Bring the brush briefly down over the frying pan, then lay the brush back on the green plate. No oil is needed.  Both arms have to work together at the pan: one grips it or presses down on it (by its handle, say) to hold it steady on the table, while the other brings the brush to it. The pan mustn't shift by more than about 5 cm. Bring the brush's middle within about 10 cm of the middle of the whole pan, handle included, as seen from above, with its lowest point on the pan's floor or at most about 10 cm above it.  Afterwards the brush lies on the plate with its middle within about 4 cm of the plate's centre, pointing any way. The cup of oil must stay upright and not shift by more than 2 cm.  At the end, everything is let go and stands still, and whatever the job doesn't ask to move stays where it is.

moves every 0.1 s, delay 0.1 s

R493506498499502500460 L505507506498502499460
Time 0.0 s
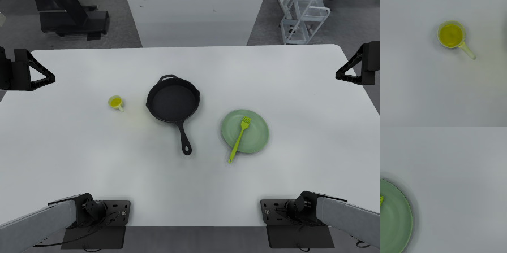C565 R587566310500589545600500501092 L412563308501586551600501498092

R486513496499504500460 L511513513496505498460
R474522493499508501466 L520525524493509497469
R467525490500512501485 L527531532492512496487
R461530487499516501492 L533538537490514494494
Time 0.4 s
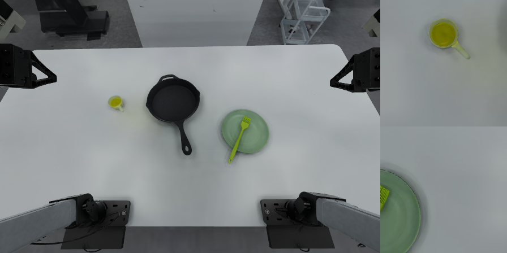C565 R578574308499591541600500501040 L416570315505589545600499491040

R461534486499520501500 L538540539489516493500
R461537487499523501500 L540541540488517492500
R463536488499525501500 L541538542489518492500
R463535489500526501500 L541531546493518491500
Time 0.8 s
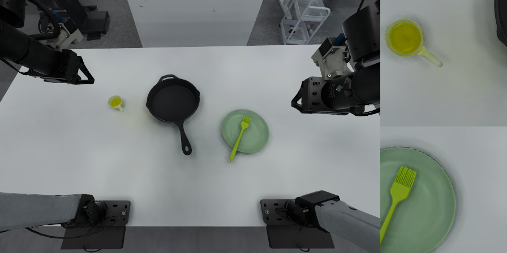C565 R564586304503593536600499493039 L425586326515595528597491479040

R462536491501526501500 L542528547494519491500
R464537493501525500500 L541526544495518490500
R466536493500524500500 L540526540494518490500
R471529495501522501500 L535520533495516491500
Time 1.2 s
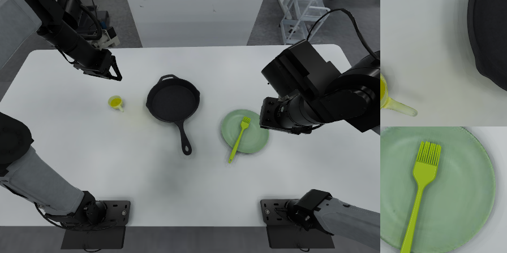C565 R550599299510595531597498477039 L435600341525596512592481465040

R475525496502519501500 L532515530497514492500
R482517497503515501500 L526508523499511493500
R487512498503512501500 L521503518501509493500
R494506501503509500500 L514497512502506494500
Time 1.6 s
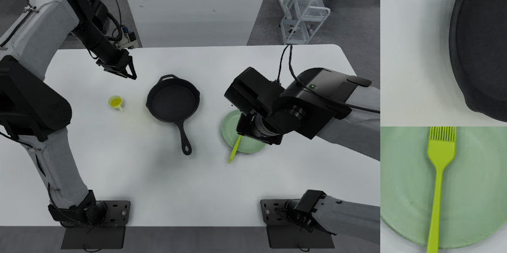C565 R541607297514595528593497463039 L442609349530595501586473457040

R498503502503506500500 L511494507503504495500
R500501502503504499500 L509493505503503496500
R500501502503502499500 L508493503503503496500
R500500502502502499500 L508493503503503496500
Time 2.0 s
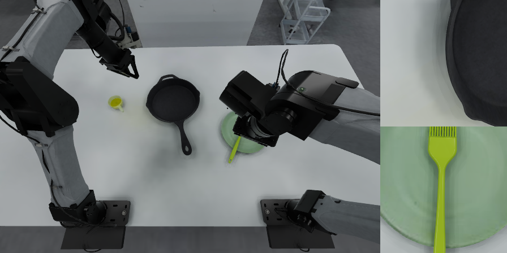C565 R540608297515595528591498458039 L443609351531595500585472455040

L508493503502503496500
L507494503502502497500
L506497502
L503501500
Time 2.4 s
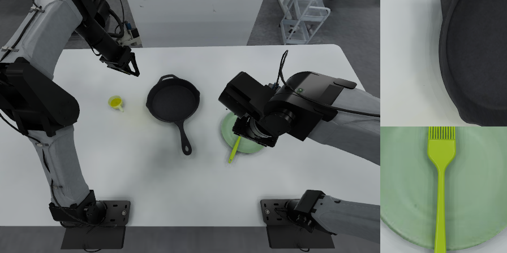C565 R540608297516595529590498457039 L445607352534594502583471453040

hold
hold
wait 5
R500510503 L503510502
R501520506 L506520503
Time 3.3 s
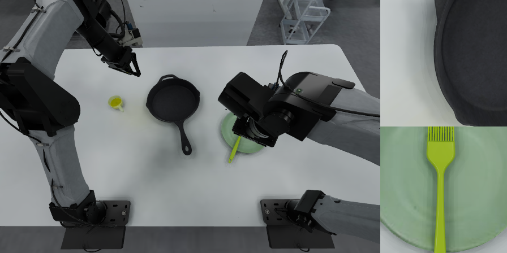C565 R540608297515594530590499457039 L446607352535594502583470452040

R505534506 L510533503
R509541506498500497500 L513539500497499501500
R510534504497500497500 L511531499497499501500
R512533504497500497500 L510532499497498501500
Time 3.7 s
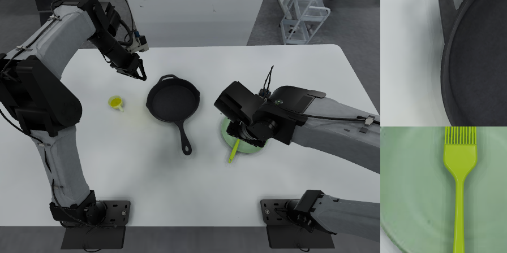C565 R539618300514594531590501457039 L449617354535594502582471451040

R510532505 L509533500497498501500
R510533503498500498500 L509535498496498501500
R510523500497500497500 L506526496496498501500
R509519499497500498500 L505522495497498501500
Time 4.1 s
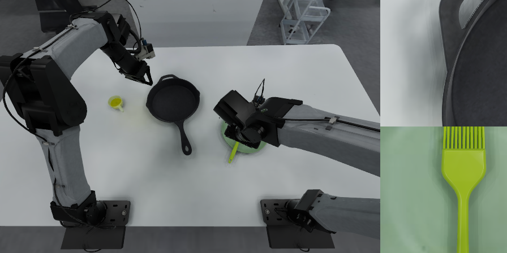C565 R539628302514594531590501456039 L452626356535594502582470451040

R507517500 L504519497
R508518498 L504519496
R508517497497500498500 L504517495498498501500
R507514498 L504517495497498501500
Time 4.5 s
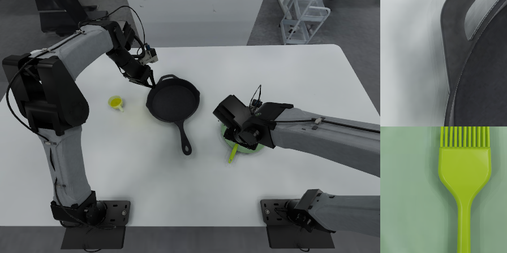C565 R540633303515594531590501456039 L454630356535594503582470451040

R507513499 L503516495497498501500
R507512499 L503515496
R508512498 L502515496
R507511498 L502515495498499501500
